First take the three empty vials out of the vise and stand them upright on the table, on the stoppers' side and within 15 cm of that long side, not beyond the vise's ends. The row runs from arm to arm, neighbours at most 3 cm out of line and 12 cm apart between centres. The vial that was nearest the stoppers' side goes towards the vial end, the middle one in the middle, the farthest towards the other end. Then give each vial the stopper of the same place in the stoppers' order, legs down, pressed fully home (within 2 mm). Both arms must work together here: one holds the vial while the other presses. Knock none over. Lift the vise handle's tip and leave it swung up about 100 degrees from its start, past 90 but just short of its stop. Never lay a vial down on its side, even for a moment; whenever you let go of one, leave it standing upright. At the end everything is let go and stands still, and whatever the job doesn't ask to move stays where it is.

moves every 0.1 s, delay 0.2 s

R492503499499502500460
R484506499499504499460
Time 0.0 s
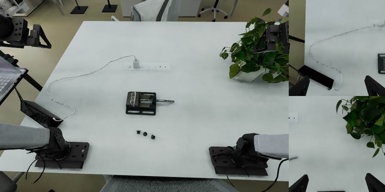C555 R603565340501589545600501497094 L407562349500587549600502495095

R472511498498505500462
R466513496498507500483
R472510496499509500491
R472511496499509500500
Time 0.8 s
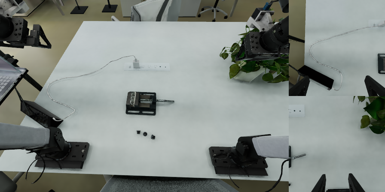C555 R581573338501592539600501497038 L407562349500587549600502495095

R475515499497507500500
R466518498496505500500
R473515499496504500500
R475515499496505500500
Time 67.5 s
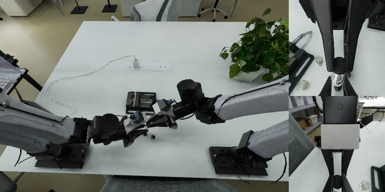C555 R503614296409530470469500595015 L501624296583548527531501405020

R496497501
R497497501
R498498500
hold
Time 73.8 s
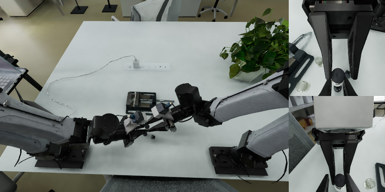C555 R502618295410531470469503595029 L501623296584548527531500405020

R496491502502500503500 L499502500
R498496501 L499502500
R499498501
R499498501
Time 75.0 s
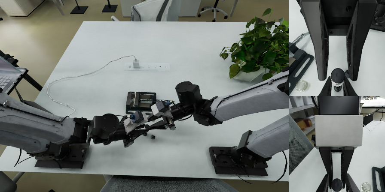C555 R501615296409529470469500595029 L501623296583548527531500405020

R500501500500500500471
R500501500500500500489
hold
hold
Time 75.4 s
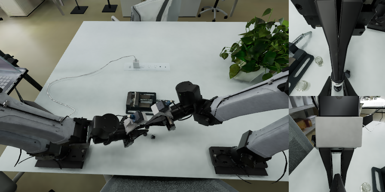C555 R501615296409529470469500595000 L501623296583548527531500405020

hold
R500505500
R499507501501500501500
R499512501
R500514500
R502513498500500499500
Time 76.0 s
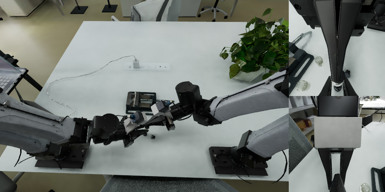C555 R501616296409528471469499595000 L501624296583548527531500405020

R504511497499500498500
R506505496498500497500
R507500495497500495500
R512495495497499495500
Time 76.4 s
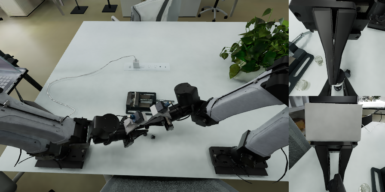C555 R500618297408528471469498595000 L501624296583549527531500405020

R516490496497498496500
R528493497497497494500
R539500497497496491500
R539507494498498484500
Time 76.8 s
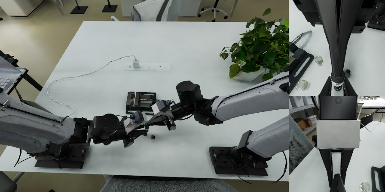C555 R502614296409529470469500595000 L501624296583549527531500405020

R535511490498499477500
R527510488500500472500 L497498504501496500490
R524510491503502469500 L493498508501492500490
R522508491504503467500 L486499514501485500490
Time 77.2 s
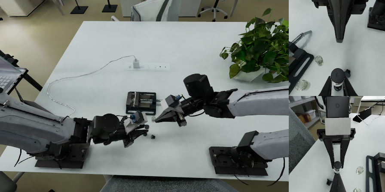C555 R512611298413542473471502596000 L501624296583549528531501405020

R522508490505503467500 L479500519500479500490
R522506490505503467500 L473502520500475501490
R523504491505503468500 L470503522500472501490
R523502492505503468500 L468504523500471502490
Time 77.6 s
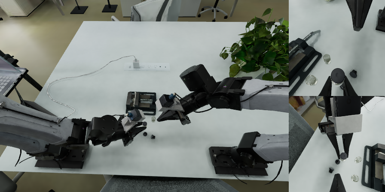C555 R513608298424561478474502597000 L498623300579548538543502410020

R523500493505503469500 L466506523500471502490
R523501493505503468500 L464506523500471502490
R525503493504504467500 L464506522501471502490
R525502492503504468500 L464505521501471502490
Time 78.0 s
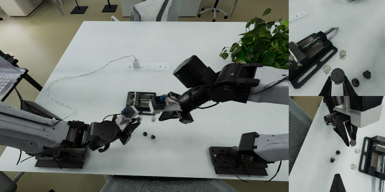C555 R515603296443581486476500597000 L490623305566548558565502424020

R524500493503504470500 L464504521501472502490
R515495494503503477500 L469503520501473500490
R506491494503501484500 L474502518502474498490
R507494495501501490500 L488507512501481495490
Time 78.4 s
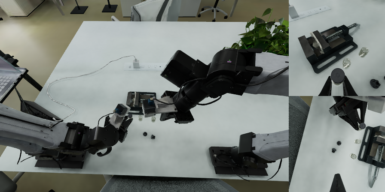C555 R515600295462592492478500597000 L481626310549549572582503443020

R510500496500501492500 L498514508501488494490
R513505497499501492500 L502510505501493494490
R511505497499501493500 L504507503502496493490
R509504497499500495500 L502505502502497494490
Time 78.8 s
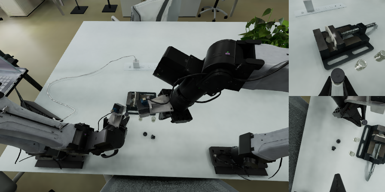C555 R515597295466594494478499598000 L479631312539549578589502454020

R508504497499500495500 L499510502502498497490
R506503497499500496500 L497508502502498498490
R504502498 L496505502502498499490
R502501499 L495504502502498501490
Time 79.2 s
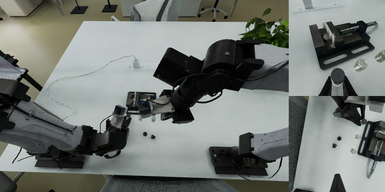C555 R517598294469595493479500598000 L480634312541547578589498455020

L492506502502498503490
L490508502502498504490
L489509502502498505490
L490508502502498504490
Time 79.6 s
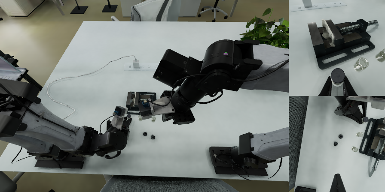C555 R517598294471595493479501598000 L480635312541547578589498455020

L491505502502498503490
L492503502502498503490
L492502502502498503490
L492502502502498503490
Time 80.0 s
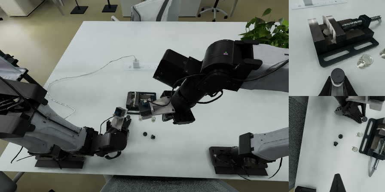C555 R517598294471595493479501598000 L480637312540548578589499455020

L492502502502498503490
L493502501501498503490
L494502501
L496502500
L498502500
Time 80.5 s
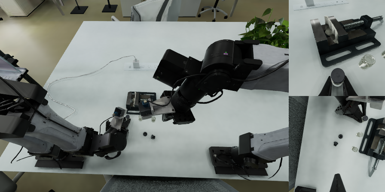C555 R517598294471595493479501598000 L478637313539547579590501456020

hold
hold
hold
hold
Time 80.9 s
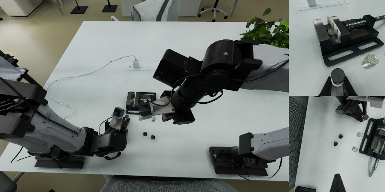C555 R517598294471595493479501598000 L478637313537547580590502457020

R499500500500499501526 L500501499500501500517
R500500500500499501526 L500501499500501500517
R500500500500499500518 L500501499500501500513
hold
hold
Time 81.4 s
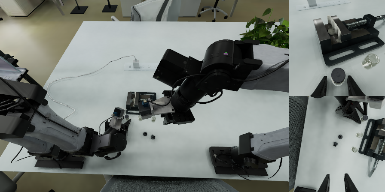C555 R517598294470595493479500598025 L477637313537547580590502457036

hold
hold
hold
L496495497500500502500
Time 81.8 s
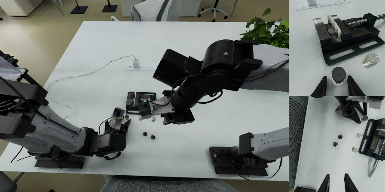C555 R517598294470595493479500598025 L477637313537547580590502457036

L490491495500499504500
L486485492500499505500
L485479493501497504500
L483471495502496506500
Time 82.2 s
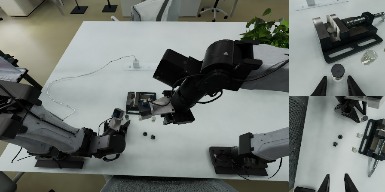C555 R517598294470595493478500598025 L476635311538549578589504454036

L482463497503496507500
R499504500500501497500 L495461507502502503500
R498508501501502494500 L506465515502508500500
R498510502502502493500 L512475518502510500500
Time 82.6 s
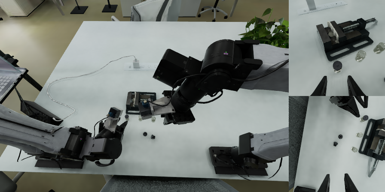C555 R517598294471595493478501598025 L475627308539550577588504453036

R497516502503503488500 L518480522502518499500
R497521503504505484500 L522480526502524497500
R497518504504505486500 L521480522502521495500
R498520504505505483500 L517479521503526494500
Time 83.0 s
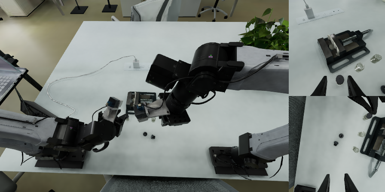C555 R515602294480598493478502597025 L476621317545551574584503446036

R498519504506505482500 L510482521503529495500
R497516504506505484500 L503484523503525495500
R500517503505505484500 L500485518503520495500
R503515503505505483500 L498486515503516496500
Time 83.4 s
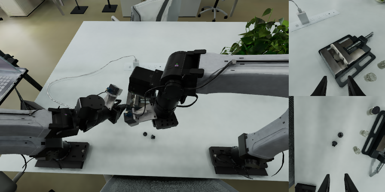C555 R511608294493600496479502598025 L474620327554551567577501436036

R501515502505504483500 L488488521503509497500
R502513501504503485500 L489488519504505497500
R503517501504503481500 L495488513504505497500
R501519501505504477500 L498488511504505497500
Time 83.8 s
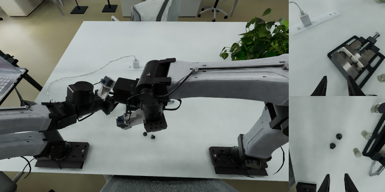C555 R507614294508600498482503598025 L467619335559552562573500431036

R496522502505504480500 L500487509504504497500
R499522501505503483500 L503485508504502497500
R503516502505503487500 L507484505505503496500
R502509503505503490500 L506484506504502496500
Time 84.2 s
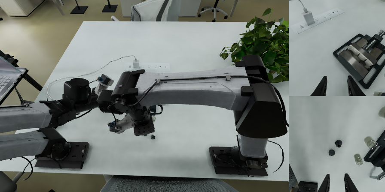C555 R502621294523597500484504599025 L465621336560553560571500429036

R503506503505502492500 L506484506504502496500
R506508501504501493500 L506483506505501496500
R508508500503501493500 L505483507505501496500
R507509500502501494500 L504485507504500497500
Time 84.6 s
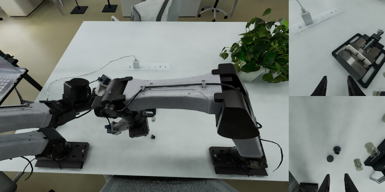C555 R500623295526596502485502599025 L466620336561553559570500428036

R505511500502501494500 L503489505503500498500
R504511500502500494500 L501494502
R502510500502500495500
R504507500502500496500
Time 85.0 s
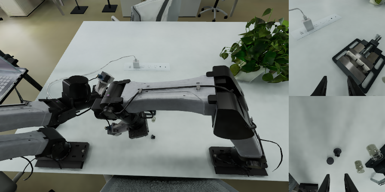C555 R500626294528596501485503599025 L467617338563549561569500428036

R505505501502500496500
R506503501502500496500 L499502499
R506503501502500497500 L499502499
R506503501502500496500 L499502499
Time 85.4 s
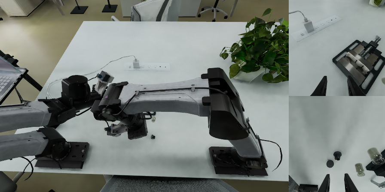C555 R499627294529596502485503599025 L467616338563548561569500428036

R506503501502500496500 L499502499
R506503501502500496500 L499502499
R505503500502501497500 L499502499
R505501500 L499503499
R504500499 L499503499
R504500500 L499503499
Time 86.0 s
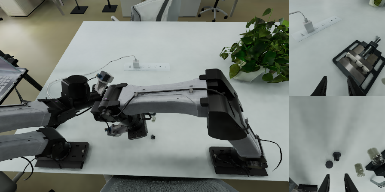C555 R499628295530595503485501599025 L467616338563548561569501428036

R504501499 L499503499
R503501499 L499503499
R502501499 L499502500
L500502500
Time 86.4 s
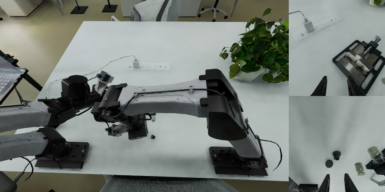C555 R500628295532595503486501599025 L467616338563548561569500428036

hold
hold
hold
hold
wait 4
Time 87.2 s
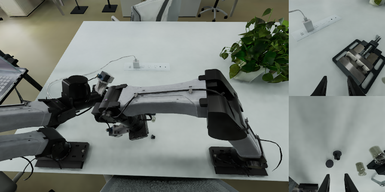C555 R501628294532595503486501599025 L467617338563549561569500428036

hold
R497506501500500502500
R495512501
R494511501
R493513502500500503500
R495516501
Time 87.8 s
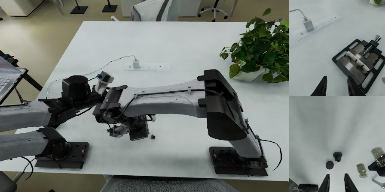C555 R501629294532595503486501599025 L467617338563549561569500428036

R496518501
R496516501
R496516501
R498516501
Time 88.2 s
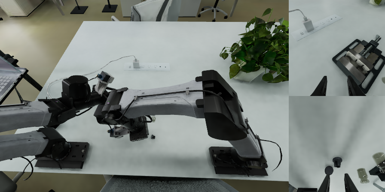C555 R500632295531595504486501599025 L467617338563549561569500428036

R500516500499499499500
R501515500
R500512500
R500509500
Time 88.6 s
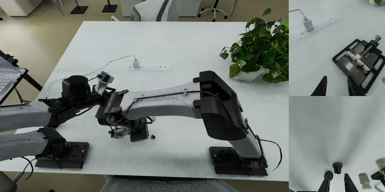C555 R501635294531595504486501599025 L467617338563549561569500428036

R497507501
R498506501
R498506500
R498506500
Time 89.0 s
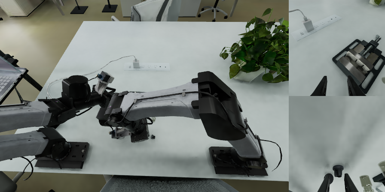C555 R501636294531595504486501599025 L467617338563549561569500428036

R499506500
R499504501
hold
hold
hold
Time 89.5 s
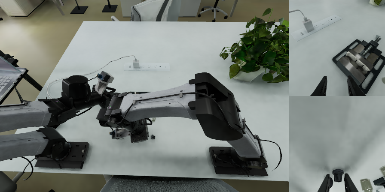C555 R501638294532595504485501599025 L467617338563549561569500428036

hold
R500499500500501500474
R500500500500501500474
R500500500500501500491
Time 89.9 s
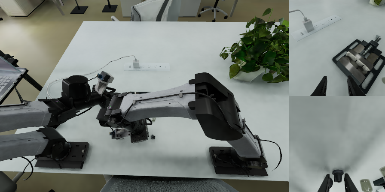C555 R501638294532595504485501599009 L467617338563549561569500428036

R500499500501501500495
R500499500501500500495
R500500500500500500495
R503489500500501498495
R506479499499501497495
R502469497499501502495
R497462497499502508495
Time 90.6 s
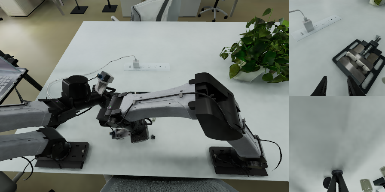C555 R501636294532595503485502599005 L467617338563549561569500428036

R490465496499502516495
R483465495499503524495
R482472494499504529495
R479479494499505532495
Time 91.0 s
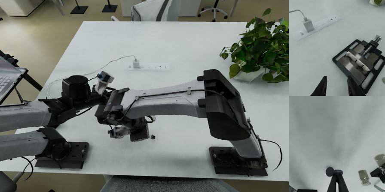C555 R501630293525597502486501599005 L467617338563549561569500428036

R479483494498506534495
R477484495498506536495
R477482495498506537495
R476480495499506538495
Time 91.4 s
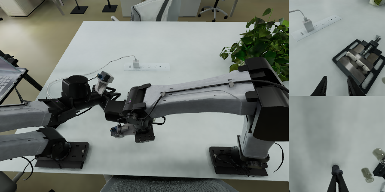C555 R501628290501600500489500599005 L467617338563549561569500428036

R475478495499506539495
R475477495499507540495
R475476495500507540495
R474473496500507541495
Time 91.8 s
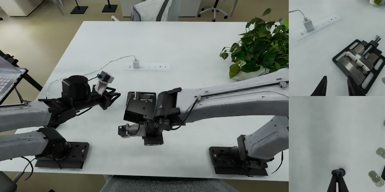C555 R503628287475597499494500600005 L467617338563549561569500428036

R474471496501507541495
R473468496501506542495
R474466495501506542495
R474463494502505542495
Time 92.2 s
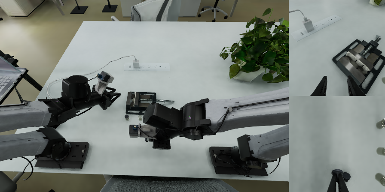C555 R504629286450586502502499600005 L467617338563549561569500428036

R474460494502506542495
R475457495503506543495
R477456497504507544495
R479454498504507545495
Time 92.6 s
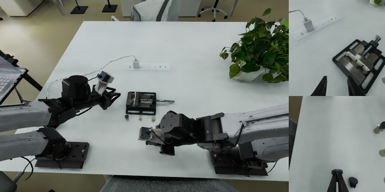C555 R504629282429570504506500600005 L467617338563549561569500428036

R481465499503506539495
R483477499502505533495
R486485500502504526495
R487484500501502522495
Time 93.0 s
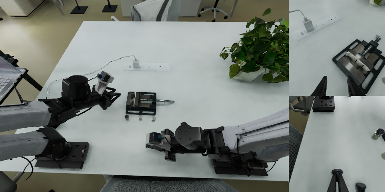C555 R504633280416553509509499600005 L467617338563549561569500428036

R486478501501502520495
R485472502501502518495
R489476501501501514495
R493481501500501511495
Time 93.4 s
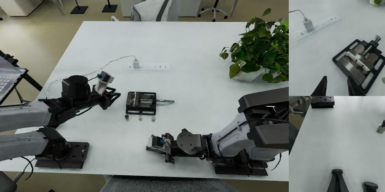C555 R503638279413549510510499599005 L467617338563549561569500428036

R496487500500501508495
R497491500500501507495
R496490500500501507495
R497492500500501506495
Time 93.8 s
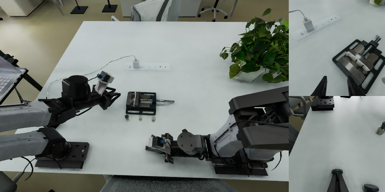C555 R503638279412547510510499599005 L467617338563549561569500428036

R499495500500501504495
R500496500499501503495
R500496500
R500496500
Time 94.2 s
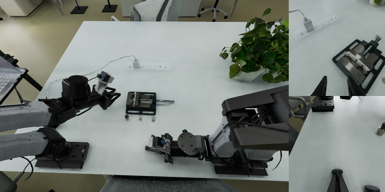C555 R503638279412546510510499599005 L467617338563549561569500428036

R500496500
R500496499
R500496500
R500496500
